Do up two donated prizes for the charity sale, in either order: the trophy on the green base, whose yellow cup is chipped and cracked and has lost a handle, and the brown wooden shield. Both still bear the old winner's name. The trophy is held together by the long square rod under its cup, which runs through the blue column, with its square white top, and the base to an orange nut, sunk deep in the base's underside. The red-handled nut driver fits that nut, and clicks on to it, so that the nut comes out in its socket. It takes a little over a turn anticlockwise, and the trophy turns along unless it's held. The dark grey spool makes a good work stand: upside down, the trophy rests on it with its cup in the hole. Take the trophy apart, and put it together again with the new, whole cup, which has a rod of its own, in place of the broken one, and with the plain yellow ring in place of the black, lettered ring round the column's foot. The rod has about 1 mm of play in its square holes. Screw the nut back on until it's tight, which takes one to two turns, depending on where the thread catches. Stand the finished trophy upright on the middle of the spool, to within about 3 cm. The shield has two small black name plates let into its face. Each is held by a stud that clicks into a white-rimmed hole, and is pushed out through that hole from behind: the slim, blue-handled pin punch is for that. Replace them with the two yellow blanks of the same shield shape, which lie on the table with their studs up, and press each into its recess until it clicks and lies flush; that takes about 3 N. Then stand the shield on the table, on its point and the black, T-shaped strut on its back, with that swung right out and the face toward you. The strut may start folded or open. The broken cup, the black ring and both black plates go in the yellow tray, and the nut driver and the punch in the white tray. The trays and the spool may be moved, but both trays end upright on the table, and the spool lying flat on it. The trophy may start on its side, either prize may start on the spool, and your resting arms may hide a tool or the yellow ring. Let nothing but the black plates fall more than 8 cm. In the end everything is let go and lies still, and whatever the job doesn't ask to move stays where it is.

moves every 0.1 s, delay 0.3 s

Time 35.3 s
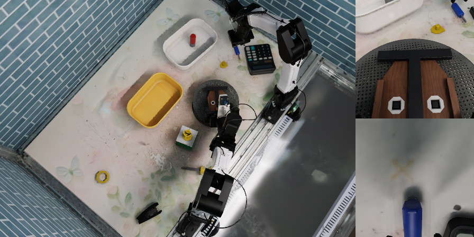C574 R568847434499600500596501526033 L544829358494550587600500506093

R500516503 L499501499
R500516503 L499501499
R499516503 L499502499
R500515503 L499502499
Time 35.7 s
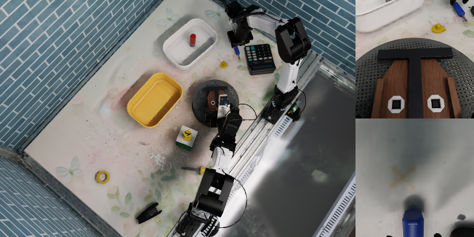C574 R568849435498600501596502526033 L544829358494550586600500507093

R500513502
R500510502
R500509502 L500502499
R500509501
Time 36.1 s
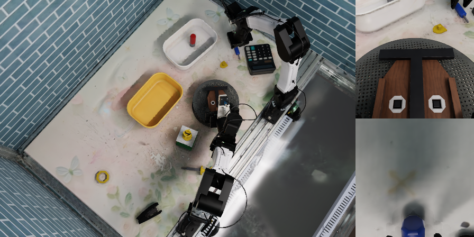C574 R568851435498600501596502526033 L543829358493550587600500508093

R501509501 L500502499
R501508501
R500505501
R500502501
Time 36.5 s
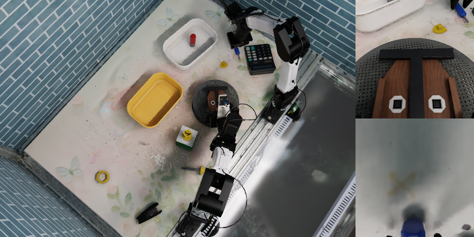C574 R568852435498600500596502526033 L543829358493550587600500508093

hold
hold
hold
L500503498
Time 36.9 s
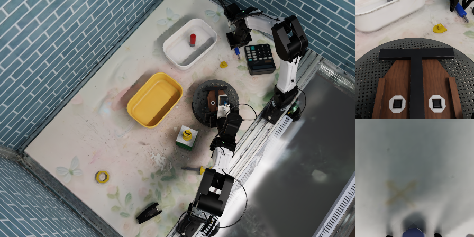C574 R568854435499600500597501526033 L544829358493550586600500508093

L501505498
L500507498
L500508498
L499508499
L499507500
L500507501
L500507501
L500506501
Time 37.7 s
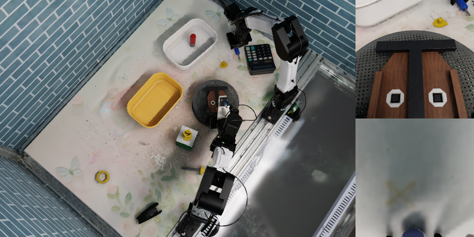C574 R568854435499600500597501526033 L544832357493551586600501508093

L500503501503500498500
L500499501503500498500
L500497501
L500497501
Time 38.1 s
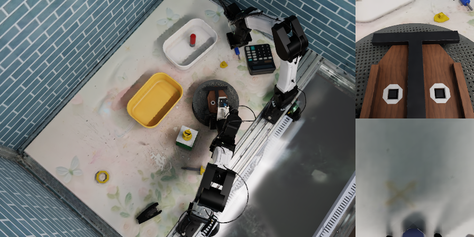C574 R568854435499600500597501526033 L543836357493552585600501508093

hold
hold
R500500500499500500467 L499499500501500499460
R500500500499500500467 L500499500501500500460
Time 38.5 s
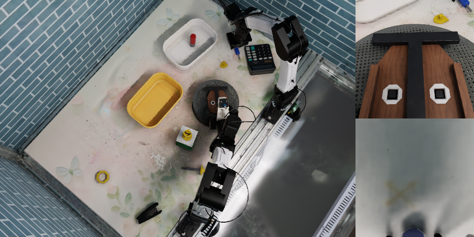C574 R568854435499600500597501526033 L544835357493550586600500508093

R500500500499500500484 L500499500500500500460
R500499500499500500484 L501499501500500500460
R500499500499500500484 L500499501500500500460
hold
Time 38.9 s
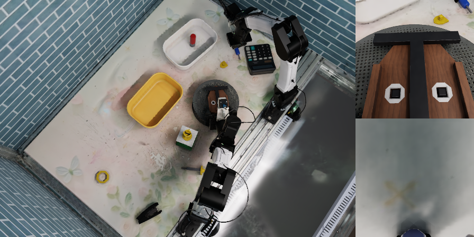C574 R568854435499600500597501526017 L543835357493550586600500508084

hold
hold
hold
R500491499 L499497496496501502490
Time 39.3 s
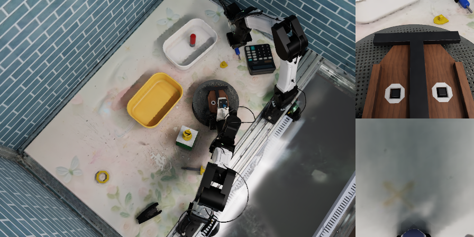C574 R568854435499600499597501526017 L543835357493550586600500508084

R501483498499500500490 L498495491492501503490
R494472496500498500490 L499483495489505506490
R486463494501495501490 L500472499486508508490
R478464487502492502490 L498464510485514509490
